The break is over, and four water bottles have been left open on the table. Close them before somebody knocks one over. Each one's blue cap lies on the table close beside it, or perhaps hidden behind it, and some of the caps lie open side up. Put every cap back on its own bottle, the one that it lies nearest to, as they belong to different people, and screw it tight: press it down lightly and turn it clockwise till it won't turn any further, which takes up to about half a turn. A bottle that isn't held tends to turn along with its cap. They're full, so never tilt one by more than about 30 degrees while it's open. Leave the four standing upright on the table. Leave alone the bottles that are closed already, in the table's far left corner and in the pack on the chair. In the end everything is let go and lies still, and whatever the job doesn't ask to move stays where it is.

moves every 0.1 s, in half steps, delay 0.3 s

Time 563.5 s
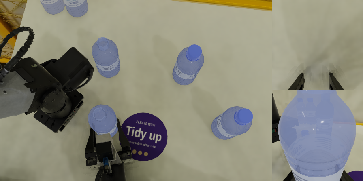C572 R482664283483506598599499517057 L457674288499600499553501585041

L483484488449472513500
L490488478441484515500
L494486474436492515500
L494482472433494514500
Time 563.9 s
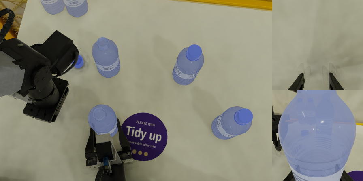C572 R482664283483506598599499517057 L450672291495599488529513595041

L493482475437496512500
L493484477443496511500
L494484472453498509500
L495486469463498506500
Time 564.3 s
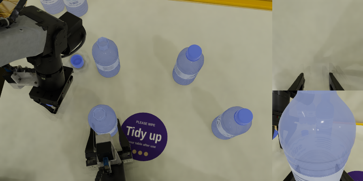C572 R482664283483506598599499517057 L451671294489592463522538590041

L492484468473498504500
L493486470478498501500
L493488475483498501500
L495492476485496501500
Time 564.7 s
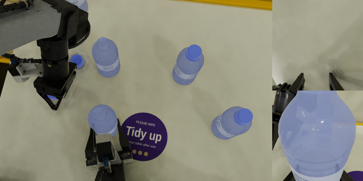C572 R482664283483506598599499517057 L451671295486585449520553583041

L496494478485496501500
L497494479486496502500
L496496482487498501500
L497496488492498502500
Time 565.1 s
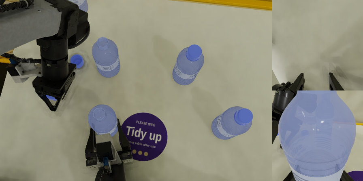C572 R482664283483506598599499517057 L451670294485584447520555581041

L499496494
hold
hold
hold
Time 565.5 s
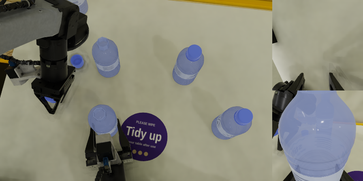C572 R482664283483506598599499517057 L450670292485580443519559578041

hold
R500502500500500500537 L511492510519518480500
R502506499499502498537 L524484518539538460500
R504496494498502496531 L534464517558554440500
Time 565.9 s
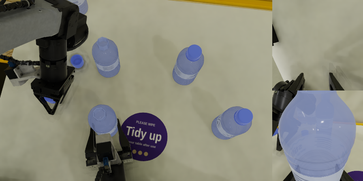C572 R482664283483506598599499517057 L450669291485580442519560578041

R507492488495502494500 L545446521572564428500
R511494473493502490500 L557438522580570421500
R516506459490502487500 L561440522583574419500
R506514433486496489500 L565438520587578417540
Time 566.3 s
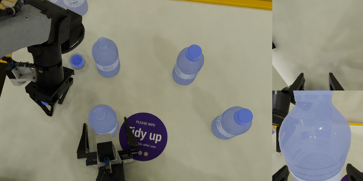C572 R482662283485505599599502515092 L451666290492589455539545580041

R499518417484490490500 L569432521593580415540
R503506430478480506478 L574424521596582413533
R514500449473474517478 L576414522601582413512
R524492476463466530487 L578408521605582413506
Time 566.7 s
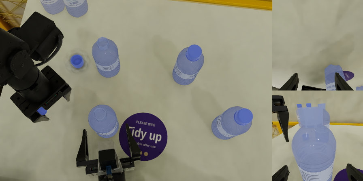C572 R483657276484507598599505516092 L455657288519597488572495569070

R518486487458460542500 L576398520610582413500
R514480498453456551500 L575390514617582414500
R511480504451454556500 L574382507622584416500
R509480505448450560500 L573378501628584420500
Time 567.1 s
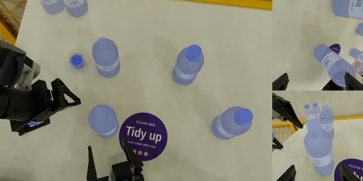C572 R485649269469514594593524527071 L462649285556582510578444528092

R506480504447448562500 L569372496633582425500
R506478504446448563500 L569372492637578429500
R505476502444448564500 L567374488639574433500
R507478501443448562500 L579382489639568439500
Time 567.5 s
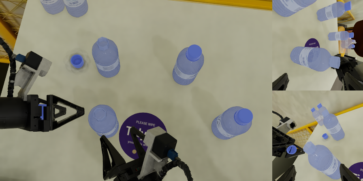C572 R491638273449515585572561533071 L469641283585551514553419474092

R506480499442448560500 L587388488639562444500
R506486499443450553500 L601398486634554446500
R506486499443452549500 L606402490629544446500
R504490500450458539479 L604406495614534446500
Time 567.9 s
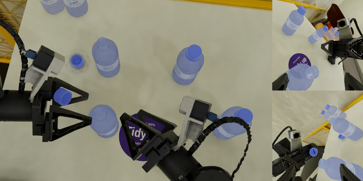C572 R498626280432505574536589528071 L479632283597523500516434427092

R504488505455466532479 L597414499600524449500
R492494497467472520488 L562422500574514456500
R483498492478478510500 L532430503556504465500
R479504488484482503500 L511432504543500469500
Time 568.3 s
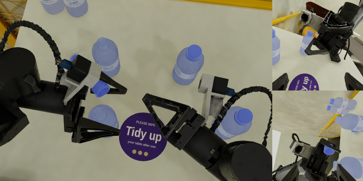C572 R504621284423498564507599511056 L496629281598511482486468406092

R481510493488488499500 L505440502535498475500
R486508498490490498500 L504444503529498477500
R487508500492492497500 L504448503527498478500
R489510501495494498500 L503450501524500480500
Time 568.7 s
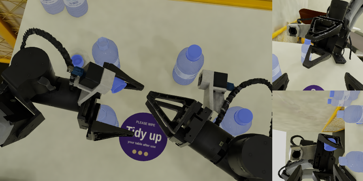C572 R504619284419497558499600503050 L501627281597507478479485403092

R492514502494496496500 L502456499521500484500
R496514502 L501466497516500486500
R498504501 L501476497511500490500
L501486497506500495500
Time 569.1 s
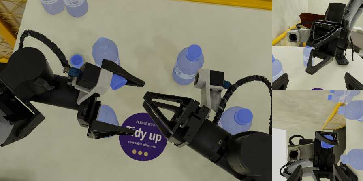C572 R503619283417499556499600501050 L502624281598504479479492402092

L500496500
hold
hold
hold
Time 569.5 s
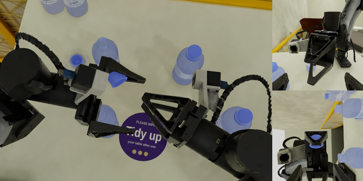C572 R502620283416501555500600499050 L502620281598500479479499402092

hold
R492496511503504501518
R483492519503504501518
R469490523504502503510
R460486523
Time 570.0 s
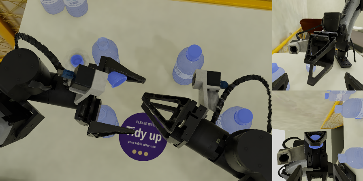C572 R502620283416501555500600499054 L502620281598500479479499402092

R455486521504500505500
R455486521504502505500
R465486519504502505500
R472488515
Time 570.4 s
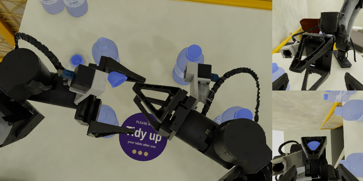C572 R497621288417502555501600498067 L502620281598500479479499402092

R484490512
R488490508
R493492503
R495492498
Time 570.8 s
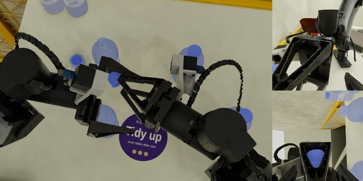C572 R492620291417502555501600498067 L502620281598500479479499402092

R495494498
R496494497
R496494497
R496496497
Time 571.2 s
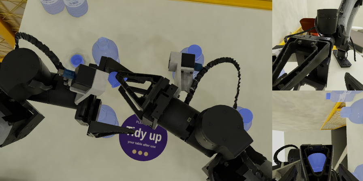C572 R491620292417501555501600499067 L502620281598500479479499402092

R496498497500500500460
R499500498500500500460
R500500500500500500460
R503498501502500499470 L499504498
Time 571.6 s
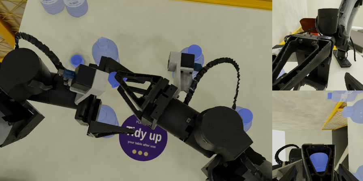C572 R491619292417500556500600500058 L502620281598500479479499402092

R501498502500500500471 L499504498
R501500502500500500471 L499504498
R501498502500500500471 L499504498
R500500500 L499504498
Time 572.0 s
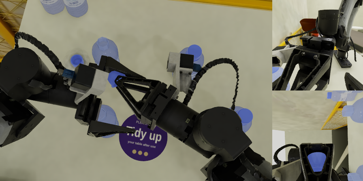C572 R491620292417500555500600499030 L502620281598500479479499402092

L499504498
L499504498
L499504498
L499504498
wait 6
R500492496514500498490
R500482491528502498490
R501488488535502495490
R499494483539502495490
R501506478528500494490
R502518475515500495490
R508514470496500500490
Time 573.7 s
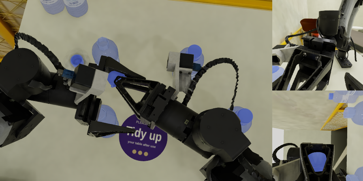C572 R490620292417499556502600506030 L502620281598500480480499402092

R513512467481500502490
R520502466476500505490 L500496500
R522500467474500506490 L500494500
R520516473476500500490 L500494500
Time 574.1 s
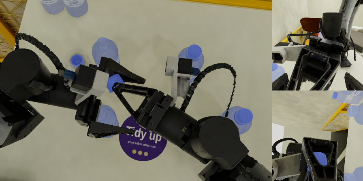C572 R490620289416496555503599512030 L502621281598501479479498402092

R515536480480500494490 L500496500
R510544484483500492490 L500494500
R507544488487500491490 L501496502
R506536489490500493490 L501496502
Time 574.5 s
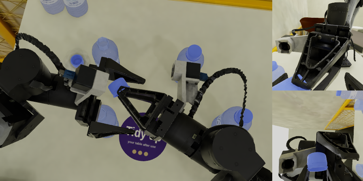C572 R492614285417493555496600506030 L502621281598501479479498402092

R507530490491500495490 L501496502
R507526490493500494490 L501496502
R507526490493500494490 L501496502
R505522491494500496490 L501496502
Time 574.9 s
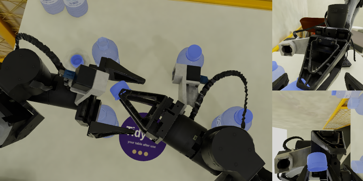C572 R492616285417497555498600503030 L502621281598501479479498402092

R502514495
R501506497
hold
hold
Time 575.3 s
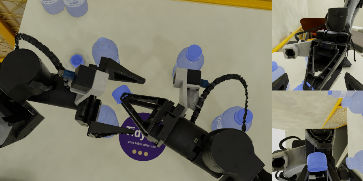C572 R493619283417500555500600500030 L502620281598500479479499402092

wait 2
R495500489502486499490 L495498498500506500500
R492502477501474497490 L490500493500510500500
R492502473501460497490 L481500493501516502500
R497502475502452495490 L474504497499518503500
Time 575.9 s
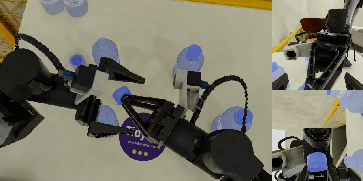C572 R493620283416500555500600499030 L502620281598500479479499402092

R500500476502444495490 L468504502499518503500
R498498477502438495490 L466508503497520504500
R495494480505438496490 L471510500498520505487
R498492481505438496490 L479510499498520505487
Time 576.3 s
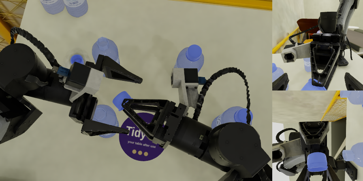C572 R494620281409502542501600498030 L499619281597500474474500403092

R497492484505446497490 L488510493498520505483
R499492487505452497490 L493512490495516504490
R498496490506464499490 L496514491495512504486
R499496494506474499490 L497514495495508504491
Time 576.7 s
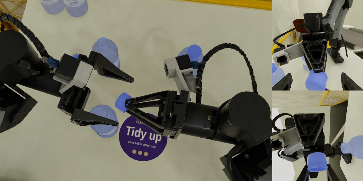C572 R495620280402504519503600497030 L496618282594500467467501406078

R501498497506482499490 L496512497495506504495
R501496502504488500490 L497512499495504504500
R501496506504494500490 L498512501495502504500
R499498507504496500490 L498510501
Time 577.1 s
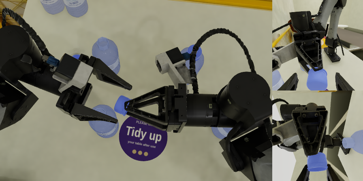C572 R495620279400504503504600497030 L495618281592501462462501408062

R500498509 L499506503
R500498509
R501498506
hold
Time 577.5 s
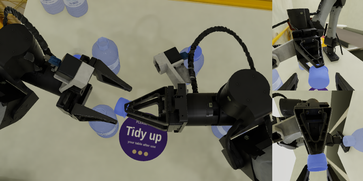C572 R494620278400504500504600498030 L495620281592501460460499408062

hold
hold
hold
L501496497501500497488
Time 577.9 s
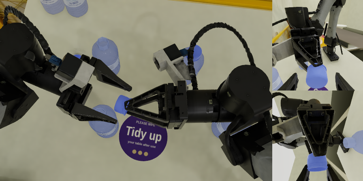C572 R495619279400504499504600500030 L495620281592502460460498408062

L501494497499500498488
L501496497500500500493
L500498496
L500498496498500501460
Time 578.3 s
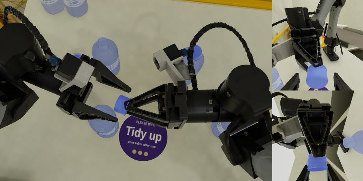C572 R495619279400504499504600500030 L495620281592501460460499408053

L500496496500500500460
L501496497502500499469
L501496497502500499471
L501496497502500499471
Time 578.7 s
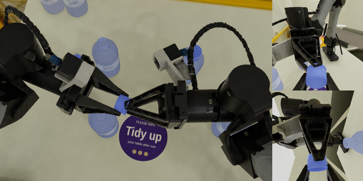C572 R495619279400504499504600500030 L495620281592501460460498408031

L499496498502500499471
R500500500500500500523 L500496500
R500500500500500500523 L500496500
R500500500500500500520
hold
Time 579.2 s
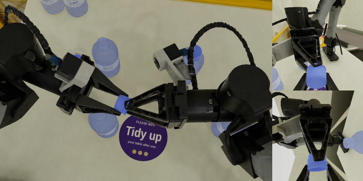C572 R495619279400504499504600500030 L495620281592502460460498408030

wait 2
R501500497
R500502496499498498500
R513502490 L502506504493496503490
R523504483497496499500 L503510507487494506490
R545502479502500499500 L501514513471484518490
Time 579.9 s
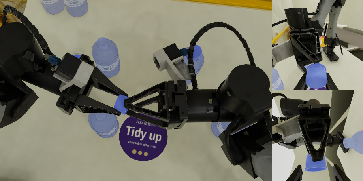C572 R495619279400504499504600500051 L495619281592501460460499408030

R561502474506504499500 L500518513457474527490
R553516471515512495519 L496520515442462536490
R533526471523516492519 L492526515432454543490
R510542473530522484510 L489540514422446550490
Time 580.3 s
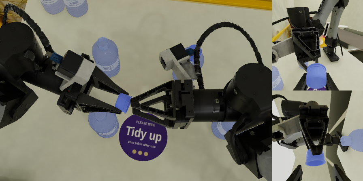C572 R499619279400504501504600499051 L495619282593502463464493407030

R499552483535528479500 L486552513413442554490
R487556486540532472500 L482558513412436557490
R483560492543538469500 L478558515410432558490
R483562497545542464500 L476552516414428558490
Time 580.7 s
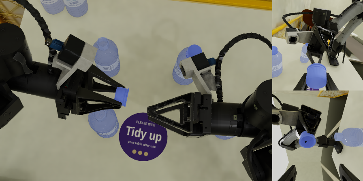C572 R504622276401507510508599510069 L494617284598511482487466407030

R487562501546544461500 L473544517419426558490
R490562507546546456500 L467544513423424558490
R493560510545548455500 L462546509424422560490
R497560508544550453500 L457548503427420561490
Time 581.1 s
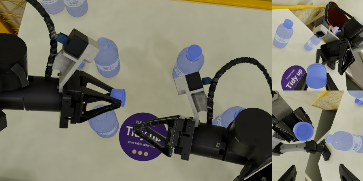C572 R499629272405517525524593528069 L492621284594533503525436428030

R504556509544552453500 L453548500429418560490
R509558509542554449500 L451552499432416563490
R511558510540556448500 L449556495433414565490
R512552507541556450500 L449552491438414565490
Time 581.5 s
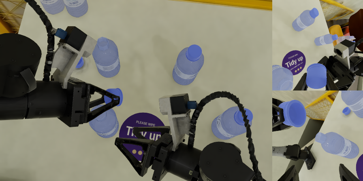C572 R493636269414527544546578541069 L490621284579559517560429464030

R511536508544556453500 L446548488442414565490
R506520508546556456500 L447544485446416563490
R505512506548556460500 L445540482448416564490
R508512503547554465500 L449538480451420561490
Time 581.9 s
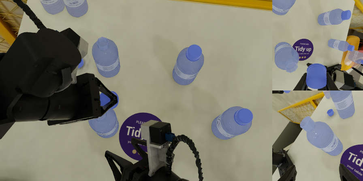C572 R491648266434540563573553543069 L488623283553582520583445509030

R513520499547552465500 L450534479455424559490
R514522496545548468500 L457532483463434553490
R513518494544544471500 L465528486468444546490
R510514493538536478524 L469524486479462536490
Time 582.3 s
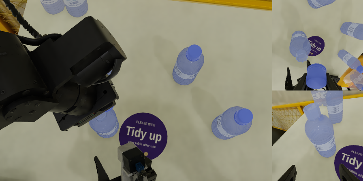C572 R486653264456537582590526536069 L486625283525596512583473549030

R509514491535528481524 L469522486486476526490
R515506495525520488513 L471518485490486522490
R521498497517514494500 L475516490493490519490
R522490499513510499500 L479516492494492516490
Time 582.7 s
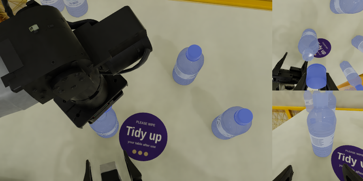C572 R483658262475526593597506524086 L485626283509600504571491569030

R517490499509508500500 L481518493496494515490
R514492498506506499500 L486516493497496512490
R512494497506506499500 L489512496498498510490
R509496496504504500500 L492508497498500505490
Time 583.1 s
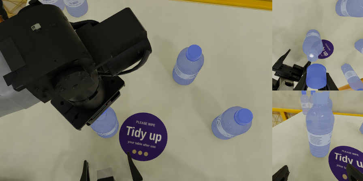C572 R484659262481521596598500519092 L483626282505600502569495572030

R505496497 L495506498
R504500500 L497504499
L497504499
L497504499
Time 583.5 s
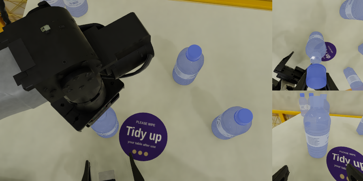C572 R485659261483518597599500517092 L482628281501600501568499573030

hold
hold
hold
hold
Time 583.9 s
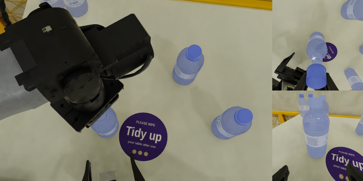C572 R486658261484518597599500517092 L481628281500600501568500573030

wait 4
R491496509504498503500
R482492517505496506500
R480498529509496505500
R482502542509496505500
R483506552511496504500
